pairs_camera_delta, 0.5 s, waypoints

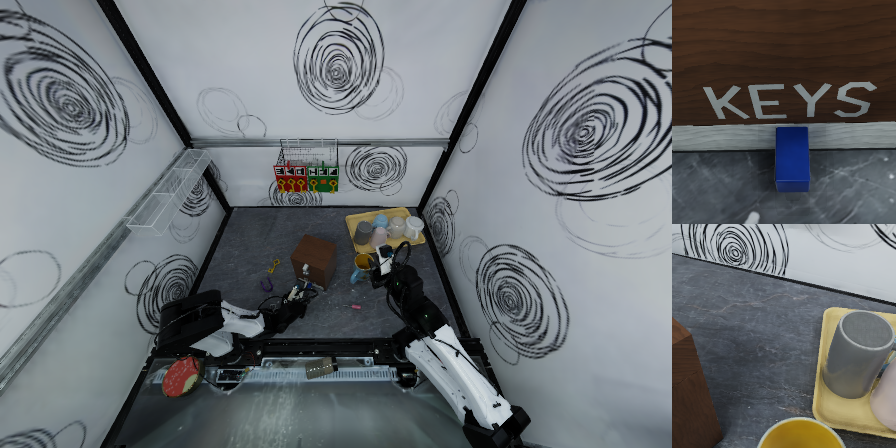R 132 127 718, -37 -47 80, 92 -29 26, 30. L -140 299 869, 30 -25 92, 92 33 -21, 36. Camera 892, 1 -64 -77

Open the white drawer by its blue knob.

R: position x=+0 y=+0 z=+0 rotation rx=+0.2 ry=-0.1 rz=+0.3 grip=+1 | L: position x=+9 y=-4 z=+5 rotation rx=-0.2 ry=+1.7 rz=-2.0 grip=+1
